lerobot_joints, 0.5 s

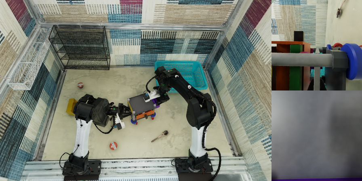R joints 22 116 101 -73 -14 -87, 354 -120 113, -8 24 -97, 95 32 1, 41. L joints -19 130 42 89 76 90, 299 28 78, -8 -100 0, -1 0 -100, 6. Camera -168 33 982, 57 -3 -82, -2 -100 1
{"right_j1.pos": 21.6, "right_j2.pos": 116.0, "right_j3.pos": 101.4, "right_j4.pos": -73.4, "right_j5.pos": -14.2, "right_j6.pos": -87.4, "right_grip.pos": 45, "left_j1.pos": -19.4, "left_j2.pos": 130.3, "left_j3.pos": 41.6, "left_j4.pos": 88.8, "left_j5.pos": 75.5, "left_j6.pos": 90.1, "left_grip.pos": 6}

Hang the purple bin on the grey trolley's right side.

{"right_j1.pos": 20.8, "right_j2.pos": 116.4, "right_j3.pos": 100.5, "right_j4.pos": -72.0, "right_j5.pos": -16.8, "right_j6.pos": -89.0, "right_grip.pos": 34, "left_j1.pos": -19.4, "left_j2.pos": 130.3, "left_j3.pos": 41.6, "left_j4.pos": 88.8, "left_j5.pos": 75.5, "left_j6.pos": 90.1, "left_grip.pos": 0}
